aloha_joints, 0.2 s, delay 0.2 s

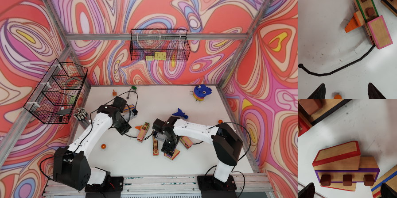R joints 53 105 74 -67 2 -7, 180 -75 59, -7 -14 -99, 86 -50 1, 91. L joints -18 80 67 -63 3 32, 270 206 148, 20 -13 -97, -76 -64 -7, 59. Camera -116 69 891, 63 -1 -78, -1 -100 0
[-0.317, 1.401, 1.166, -1.092, 0.058, 0.557, 0.65, 0.919, 1.838, 1.283, -1.173, 0.036, -0.114, 0.99]

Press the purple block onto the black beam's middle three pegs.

[-0.317, 1.401, 1.166, -1.092, 0.058, 0.557, 0.65, 0.913, 1.588, 1.201, -1.164, 0.018, -0.117, 0.99]
